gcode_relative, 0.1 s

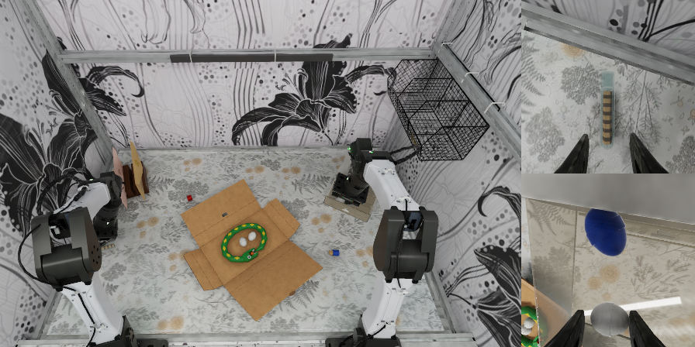R 416 -300 120, 20 15 -97, -35 -91 -22, 41. L 312 467 66, -17 47 -87, 94 34 0, 39. Camera -117 -38 910, 63 0 -78, -1 -100 0

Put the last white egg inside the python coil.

T1 G91 G1 X1.1 Y0.0 Z-1.0 A0.0 B-0.4 C0.0 S19.4
T2 G91 G1 X0.0 Y0.0 Z0.0 A0.0 B0.0 C0.0 S40.0
